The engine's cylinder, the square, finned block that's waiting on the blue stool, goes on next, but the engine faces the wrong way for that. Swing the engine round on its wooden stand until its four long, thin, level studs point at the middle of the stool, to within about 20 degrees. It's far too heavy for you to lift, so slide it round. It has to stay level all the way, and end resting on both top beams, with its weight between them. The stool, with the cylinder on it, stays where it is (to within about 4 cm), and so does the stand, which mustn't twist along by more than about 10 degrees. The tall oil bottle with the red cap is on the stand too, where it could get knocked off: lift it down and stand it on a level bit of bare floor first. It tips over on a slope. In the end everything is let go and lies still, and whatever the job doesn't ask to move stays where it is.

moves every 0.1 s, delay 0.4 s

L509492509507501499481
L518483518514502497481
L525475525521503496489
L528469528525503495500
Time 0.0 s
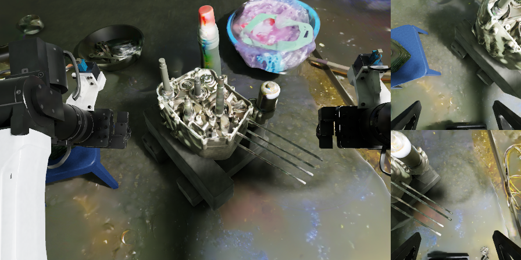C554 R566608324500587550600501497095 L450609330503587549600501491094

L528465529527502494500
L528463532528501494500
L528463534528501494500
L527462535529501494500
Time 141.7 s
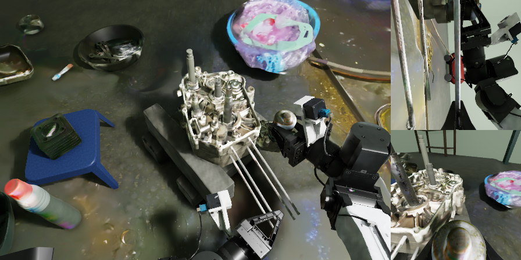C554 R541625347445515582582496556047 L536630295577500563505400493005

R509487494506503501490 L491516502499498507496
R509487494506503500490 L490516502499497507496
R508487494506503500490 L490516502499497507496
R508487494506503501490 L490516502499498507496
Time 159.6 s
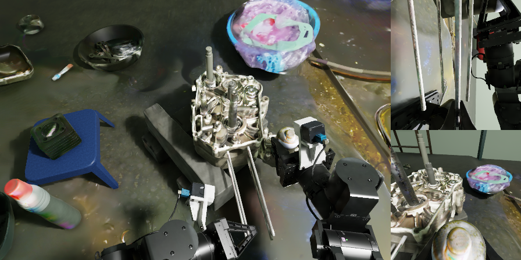C554 R542625336469516594595497532047 L522632287586537537540408499005

R461498488500480505490 L485504495498502509496
R463498488500480505490 L484503495498502509496
R463498489500480505490 L484504495498502509496
R463498489500480505490 L484503495498502509496
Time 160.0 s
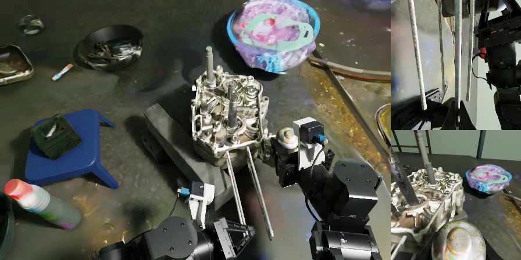C554 R542625336470516594595496531047 L521632287585539535542409499005

R463498489500480505490 L484503495498502509496
R463498489500480505490 L484503495498501509496
R463498489500480505490 L483503495498501509496
R463498489501480505490 L483503495498501509496
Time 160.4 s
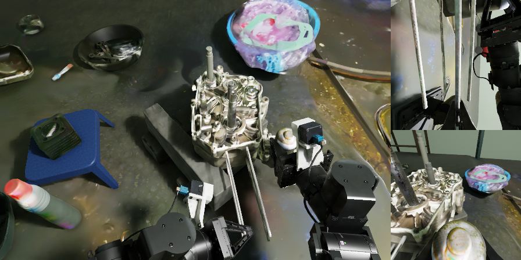C554 R541625336471516594595496529047 L520632287585542533544410499005

R463498489501480505490 L482503495498501509496
R462498489501480505490 L482503495497501509496
R462498489501480505490 L482503495497501509496
R462498490501480505490 L482503495497501509496
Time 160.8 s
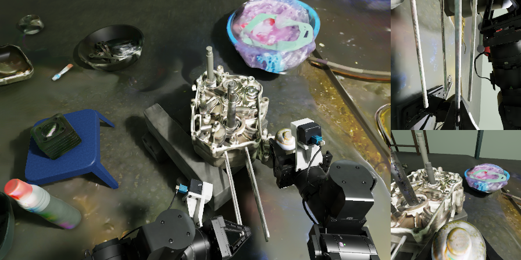C554 R541625335472517595596496528047 L519632287584544532547412499005

R462498490501480505490 L482503495497501509496
R462497490501480505490 L481503495497501510496
R462497490501479505490 L481503495497500510496
R462497490502479505490 L481503495497500510496
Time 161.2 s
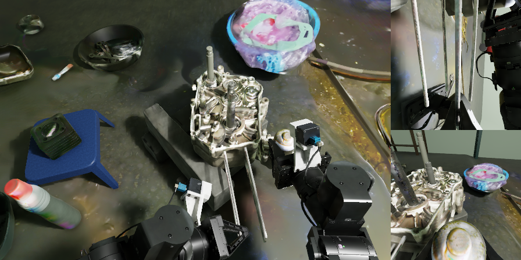C554 R541625335474517595596497527047 L518632286583546530549413498005

R462497490502479505490 L480502495497500509496
R461497490502479505490 L479502495497500510496
R461497491502480505490 L479502495497500510496
R461497491502479505490 L478502495497499510496
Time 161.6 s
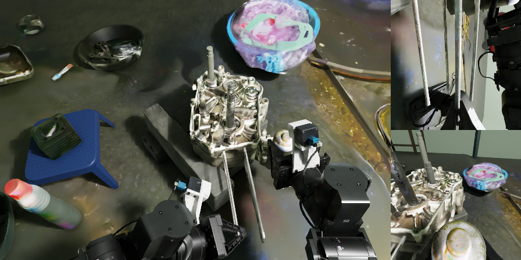C554 R540625335475517595596497526047 L517632286582549528552415498005

R461497491502479505490 L478502495497499509496
R461497491502479505490 L478502495497499509496
R461497491502479505490 L478501495497499510496
R461497491503479505490 L477501495497499510496
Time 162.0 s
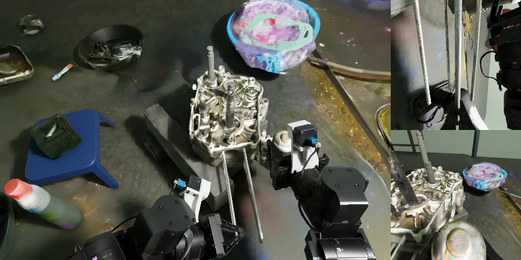C554 R540625334476517595597497525047 L516632286581552526554416498005

R460497492503479505490 L477501495497498510496
R460497492503479505490 L477501495497498510496
R460497492503479505490 L477501495497498510496
R460497492503479505490 L477500495497498510496
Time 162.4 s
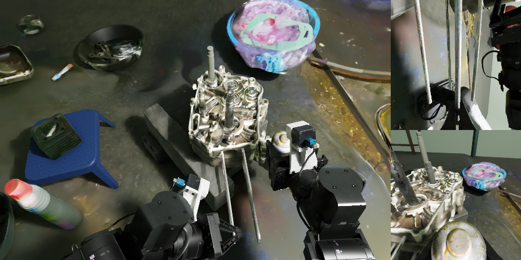C554 R539625334477518596597497524047 L515632286580555524557418498005

R460496492503479505490 L476500495497498510496
R460497492503479505490 L476500495497498510496
R460496493503479505490 L476500495497498510496
R467497495503482504490 L481500496498498508496
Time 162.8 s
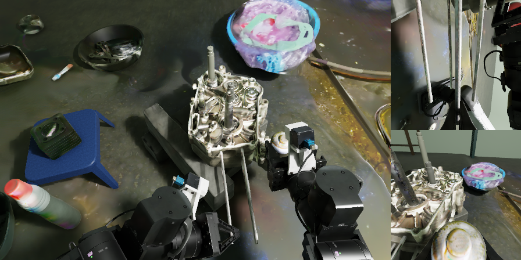C554 R539625333478517596597497523047 L514633286578558522560420497005

R472497496503484503490 L484499497498498507496
R476497497503486503490 L487499498498497505496
R479497498503487503490 L488499498499498505496
R481498499503489502490 L490499498499498504496
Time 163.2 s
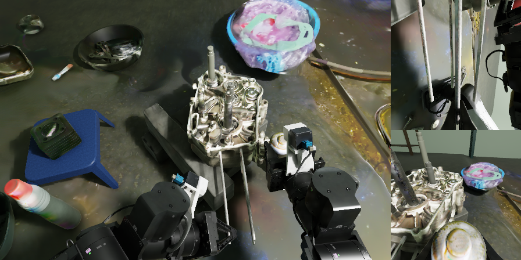C554 R538625333479517596598497522047 L513633286577561520562422496005

R484498500503491502490 L491498499499498503496
R487498501503492502490 L493498499499498503496
R489498501503493502490 L494497499500499502496
R489498501503493502490 L494496499
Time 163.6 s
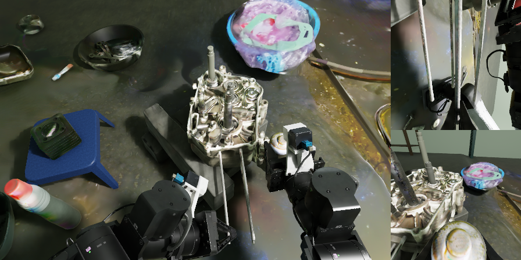C554 R538625333479517596598497522047 L513633286577561520563422497005

R489498501503493502490 L494496499
R488498501503493502490 L493496499
R487498501503493502490 L493496499
R488498501503493502490 L494496499
R489496501503493501490 L493496499
R489495500503493501490 L493496499
R490495500503494501490 L493496499
R490495500503494501490 L493496499
R490495500503494501490 L493496499
R490496500502494501490 L493496499
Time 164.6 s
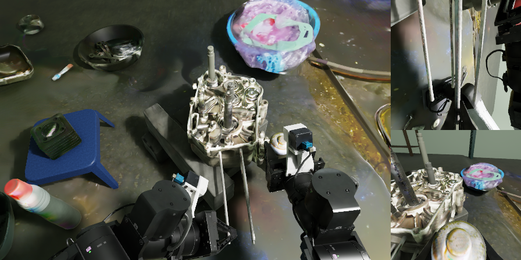C554 R538625333479516596598497521047 L513633286577561520563422497005

R490495500502493501490 L493496499
R490495500502493501490 L493496499
R489495500503494501490 L493496499
R488495500502493501490 L493496499
R489495500502493501490 L493496499
R489495499502493502490 L489501497499498504496
R488494498502493502490 L484505495497497507496
R487494496502492502490 L480510493496496510496
R486494496501492502490 L475515491495495513496
R485495495500491503490 L471520489493495515496
R485495494500490503490 L466525488492493518496
R484495494500491503490 L466526489491494519496
R484495494500491503490 L466526488491494519496
R484495493500491503490 L465526488491495519496
R484495493500491503490 L465525487490495519496
R484495493500492503490 L464525487490496519496
R484495492500492503490 L463525487490496520496
R484494492500492503490 L463525487490496519496
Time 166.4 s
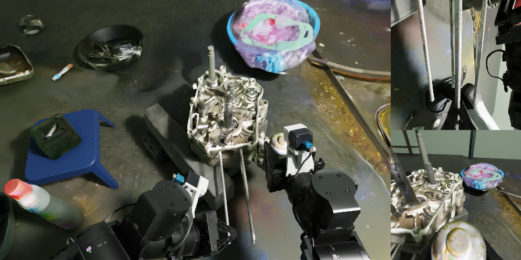C554 R538625333479516597598497521047 L513633286576562520563423497005

R484494492500492503490 L464525487490495519496
R484494492500492503490 L464525487490495519496
R484494492500492503490 L464525487490495519496
R484494493501492503490 L464524487490495519496
R484494493501492503490 L464524487490495519496
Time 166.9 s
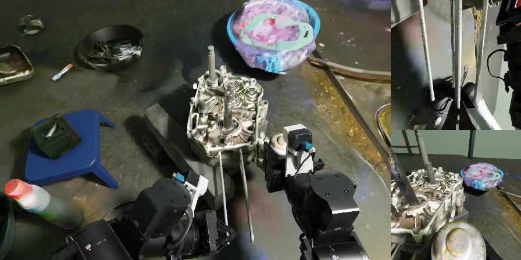C554 R538625333480516597598497521047 L512633286576563518564424496005

R484494493501492503490 L464524487489496519496
R484493493501492503490 L464524487489496519496
R485493492501492503490 L464523486490496519496
R485493492501492503490 L464522486490495519496
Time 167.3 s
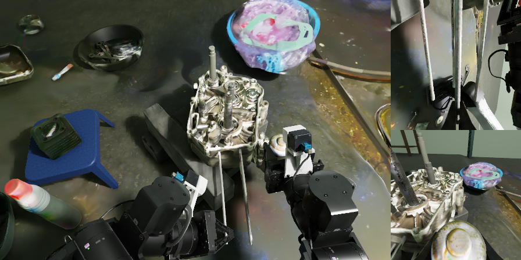C554 R538625332481517597598497520047 L511633286575564518566425495005

R485493492501492503490 L464522486490495519496
R485493492501492503490 L464523486490495519496
R485493492502492503490 L464522486490495519496
R485493492502492503490 L464523486490495519496
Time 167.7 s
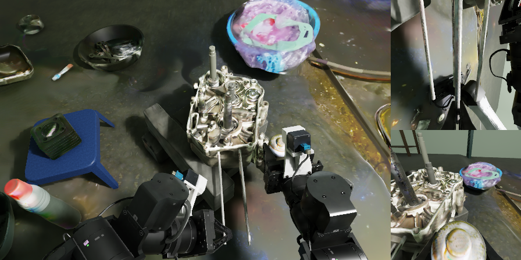C554 R538625332482517597598498519047 L510633285574565516567426495005

R485493492502492503490 L463522486490495519496
R485493492502492503490 L463522486490495519496
R484493492502493503490 L463522486489495520496
R484493492502493503490 L463522486489495520496
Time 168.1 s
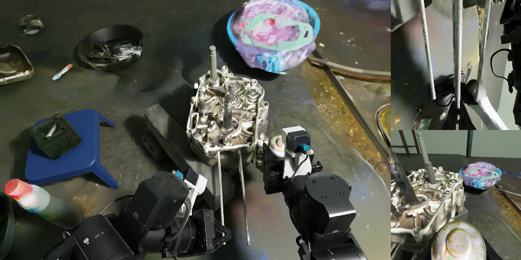C554 R537625332482517597598498518047 L510633285573567515568427494005

R485493492502493503490 L463522486490495520496
R485492492502492503490 L463520486490495519496
R485492492502492503490 L463520486490495519496
R485492492502492503490 L463520486490495519496
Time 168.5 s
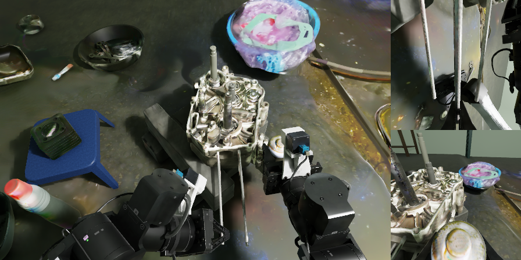C554 R537625331484517597599498517047 L509633285572568513569428494005

R485492491502492503490 L462520486490495519496
R485492491502492503490 L462520486490495519496
R485492491502493503490 L462519486490495520496
R485492491502493503490 L462519486490495520496
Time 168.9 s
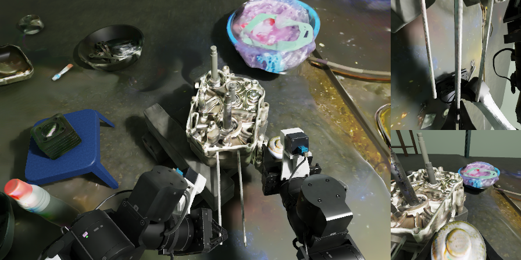C554 R537625331485517597599498516047 L508633285571569511570429493005

R485492491502493503490 L462519486491495520496
R485492492502493503490 L463518486491495520496
R486492492502492503490 L463519486491495520496
R486492492502492503490 L463518486491495520496
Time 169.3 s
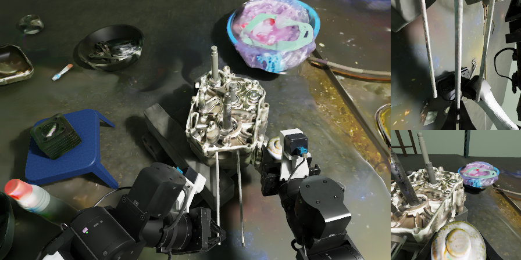C554 R537625330486517598599498515047 L507633285570571509571430492005

R486492492503492503490 L463518486491495519496
R486491491503493503490 L462517486491495520496
R485492491502493503490 L462517486492495521496
R486491491502493503490 L461517487492495521496
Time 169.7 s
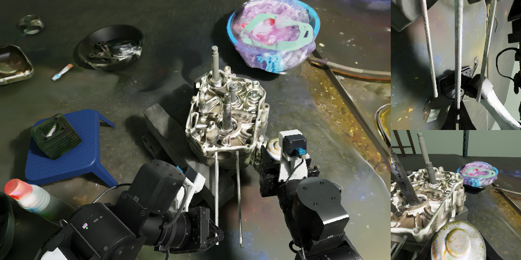C554 R536625330487517598599498514047 L506633285569572508573432491005

R489493492502494502490 L468514489494495517496
R491494493502495501490 L474512490494496514496
R493494493501495501490 L478510492495496512496
R494495494501496501490 L481509493495496510496
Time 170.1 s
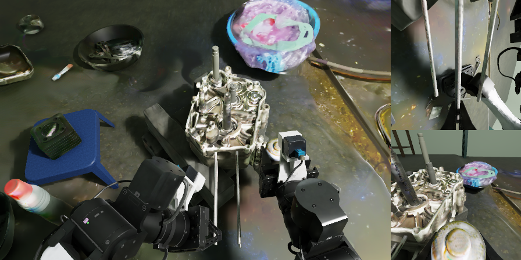C554 R536625330488517598599498513047 L505633285567574506574434490005

R495495494501496501490 L483506493496497509496
R496496494501497500490 L486505494497498507496
R497496494 L488503495497498506496
R498497494501498500490 L491501495498499504496
R498497494 L492500496498499504496
R498497494 L492500496498499504496
R498497494 L491500496498499504496
R498497494 L491500496498499504496
R498497494 L492500496498499504496
R498497494 L492501496498499504496
R498497494 L492500496498499504496
R498497494 L492500496498499504496
R498497494 L492501496498499504496
R498497494 L492500496499499503496
R498497494 L492500496499498503496
R498497494 L492501496499498503496
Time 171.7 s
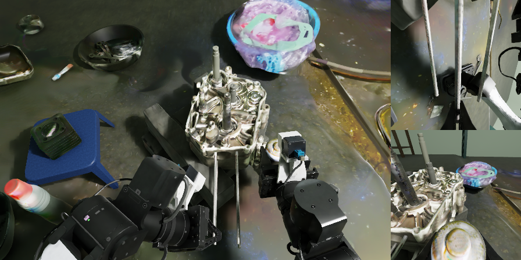C554 R536625330488517598599498513047 L505633285566575505575434490005

R498497494 L492501496498498504496
R498497494 L492502497498498504496
R493504493498495500490 L483508496497496509496
R488509492495492500490 L474512494497493514496
R483515491493489501490 L465518493496491519496
R479521490490486501490 L456524493495488524496
R479521489490486501490 L456524493495489525496
R479520489490487501490 L455524493495489525496
R479520489490487501490 L455524493495490525496
R478520489490487501490 L454524493495490525496
R478520489491488501490 L454524493495490526496
R478520488491488501490 L453524493496490526496
R479520489491488500490 L453523493496490525496
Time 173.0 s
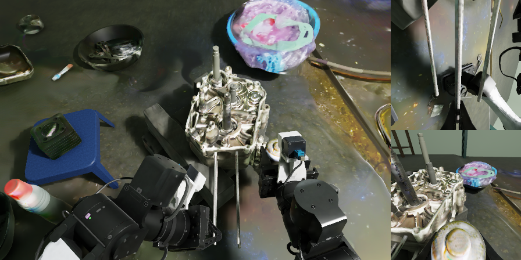C554 R536625330488517598599498513047 L505633285566575504575435490005

R478520489491488500490 L454523493496490525496
R478520489491488500490 L454523493496491525496
R479520489491488500490 L454523493495491525496
R479519489491488500490 L454523493495491525496
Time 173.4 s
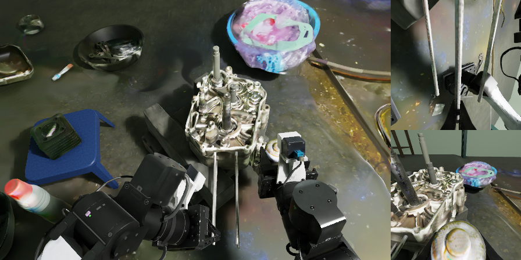C554 R536625329488517598599499512047 L504633285565576504576436489005

R479519489491488500490 L454523493495491525496
R479519489491488500490 L454522493496491525496
R479519489491488500490 L454522493496491525496
R479519489491488500490 L454522493496491525496
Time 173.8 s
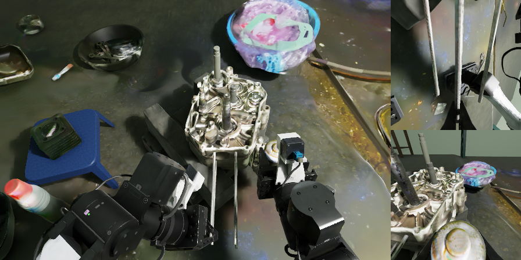C554 R535625329489517598599499511047 L503633285563577503577437488005

R479519490491488500490 L454522493496491525496
R479519490492488500490 L454522493496491526496
R479519490492489499490 L454522493496491526496
R479519490492489499490 L454521493496491526496
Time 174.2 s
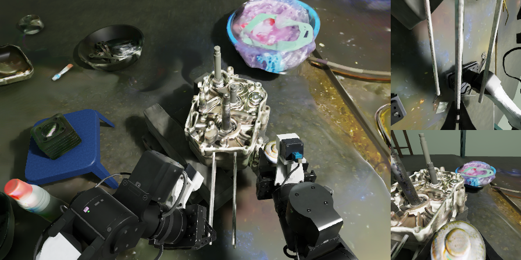C554 R535625328490517598599499511047 L503634285562578503578438488005

R479518490492489499490 L454521494496492526496
R479518490492488499490 L454521494496492525496
R479518490492488499490 L454521494496492525496
R479518490492488499490 L454520494496492525496
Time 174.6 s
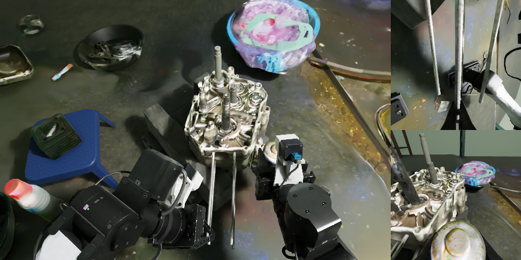C554 R535625328490517598600499510047 L502634285561579502579440487005

R478518490492489499490 L454520494496492526496
R478518490492489499490 L453520494497492526496
R479518490492489499490 L454520494497492526496
R479517491492488499490 L454520495497492526496
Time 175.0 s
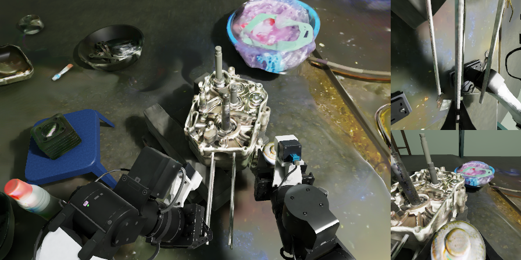C554 R534625328491517598600499509047 L501634285560580501579441486005

R478517491492488499490 L454519495497492526496
R478517491492488499490 L454519495497492526496
R478517491493489499490 L453519495498492526496
R478517491493489499490 L453519495498492526496
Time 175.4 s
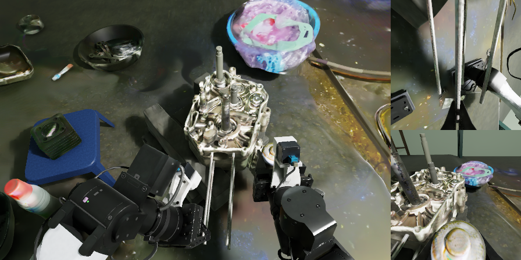C554 R534625327493517598600499508047 L500634285559581500580442485005

R478517491493489499490 L453518495498492526496
R500500500500500500490 L500500500500500500496
R500500500500500500490
hold
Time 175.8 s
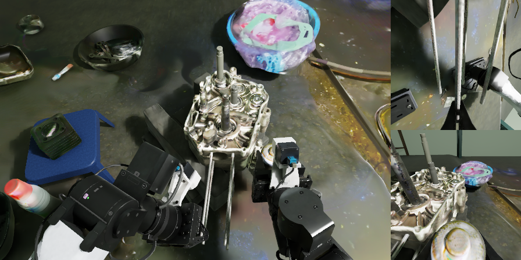C554 R534625327494516598600499506047 L499634285557582499581444483005

R497501500
R491504498498495500490 L490504500500497505496
R485506496497491500490 L481506500500495510496
R480509493496488501490 L473509499501494515496
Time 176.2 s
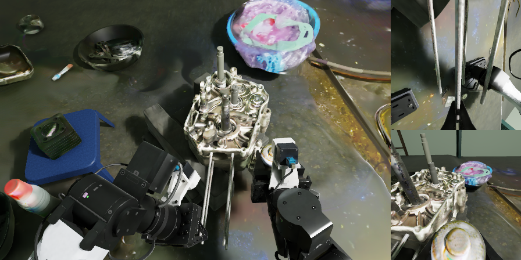C554 R534625326494516598600499506047 L498634285557582499581444483005

R474512491495484501490 L464512499501492520496
R469515489493481501490 L455514498501490524496
R463517487492478501490 L447517497501489529496
R463517487492478501490 L446517498501489529496
R463517487492479501490 L446517498501489528496
R463517487492479501490 L447517498501489528496
R500500500500500500490 L500500500500500500496
R500500500500500500490
hold
R497500500
R495501499 L496501501500498502496
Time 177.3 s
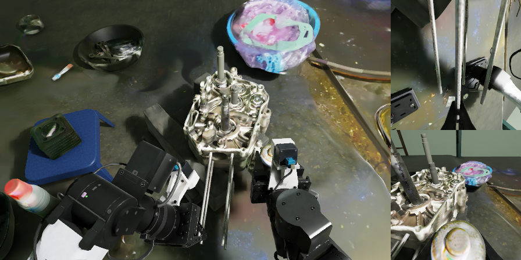C554 R533625326495516599600499506047 L498634285556583499581445482005

R494502497499497500490 L493501501501498503496
R494502497499497500490 L493501501501498503496
R492503496498495500490 L490500501501497505496
R490503494498494500490 L487500501501496506496
R490503494498494500490 L487500501502496506496
R490503494498494500490 L487500501502496506496
R490503494498494500490 L487500501502496506496
R490503494498494500490 L487500501501496506496
R490503494498494500490 L487500501502496506496
R490503494498494500490 L487500501502496506496
R490503494498494500490 L487500501501496506496
R490503494498494500490 L487500501501496506496
R490503494498494500490 L487500501502496506496
R490503495498494500490 L487500501501496506496
R490503495498494500490 L487500501501496506496
R490503494498494500490 L487500501502496506496
R490503495498494500490 L487500501502496506496
R490503495498494500490 L487500501501496506496
R482507493497490500490 L477504500502494512496
R475510491495485501490 L466509500502492518496
R468513489494481501490 L456513499502490523496
R461516487493477501490 L447517499502488529496
R461515487493478501490 L447517499502488529496
R462515487493478501490 L447516499502489528496
R462515488493478501490 L447516500501489528496
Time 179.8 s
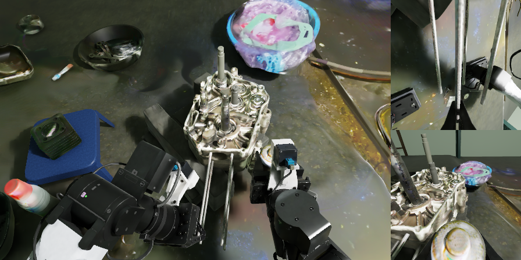C554 R533625326495516599600499505047 L498634285556583499582445482005

R462515488493478501490 L448517500501489527496
R462515488493478501490 L448517500501489527496
R462515488493478501490 L449517501501489527496
R462515488493479501490 L449517501501489527496
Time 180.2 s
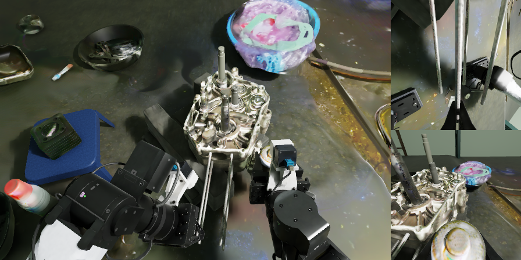C554 R533625326495516599600499505047 L497634285555584500582446481005

R462515489493479501490 L449517501501489527496
R462515489493479501490 L449517502500489527496
R462514490493479501490 L450517502500489526496
R462514490493479501490 L451517503500489526496
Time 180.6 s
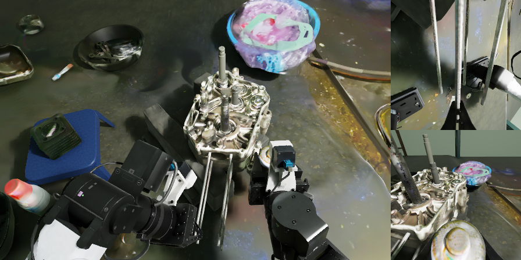C554 R532625325496516599600499504047 L496634285555584500582446480005

R463514490493479502490 L452517503500489526496
R463514490493479502490 L452517504500489526496
R463514490493479502490 L452517504500489526496
R463514490493479502490 L452517504501490527496
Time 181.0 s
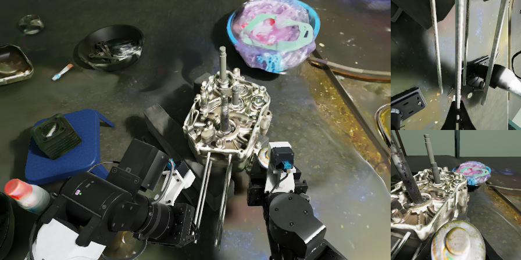C554 R532625325496516599600499504047 L495634285555584499582447478005

R463514491493480502490 L452517505501489527496
R463514491493480502490 L452517506501489527496
R463514491493480502490 L452517506501489527496
R463514491493480502490 L453517507502489527496
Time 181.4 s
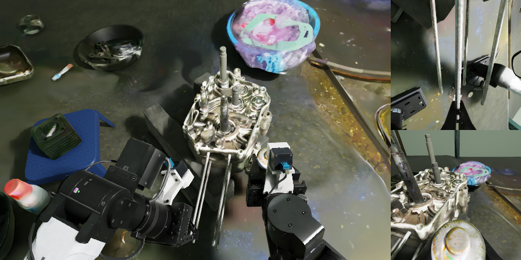C554 R531625324496516599600499504047 L494634285555584499581446477005

R463513491493480502490 L453517507502489527496
R463513491493480502490 L453517508502489527496
R462513491493480502490 L453517508502490527496
R462513491493480502490 L452517509503490527496
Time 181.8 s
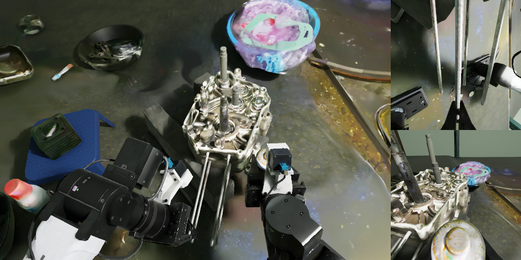C554 R531625324497516599600499503047 L493634286554584498581447476005

R462513492493480502490 L453516509503490527496
R462513492493480502490 L453516510503490527496
R462513492494480502490 L453516511503489527497
R462512492494480502490 L453516511504490527496
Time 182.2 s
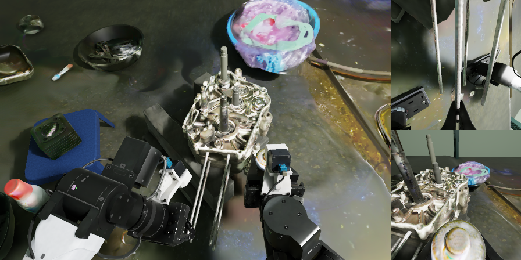C554 R531625324498516599600499502047 L492634286554584498581447475005

R462512492494480502490 L453516511504490527496
R462512492494480502490 L454516512504490527496
R462512492494480502490 L454516513504490527496
R462512492494480502490 L454515513505490527496
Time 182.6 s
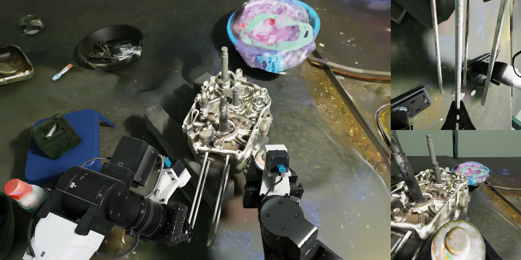C554 R530625323499515599600499501047 L491634286554584498581447474005

R462512493493480502490 L454515514505490527496
R462512493493481502490 L454515515505490527496
R462512492494481503490 L454515515505490527496
R462510492494481503490 L454514516506490527496
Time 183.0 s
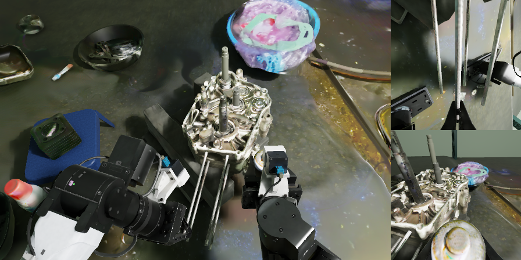C554 R530625323500515599600498501047 L491634286554584498581448474005

R462510492494480503490 L455514516506490527496
R462510493494480503490 L455514517506490527496
R462510493494480503490 L455513517507490527496
R461510493494481503490 L455513518507490526496
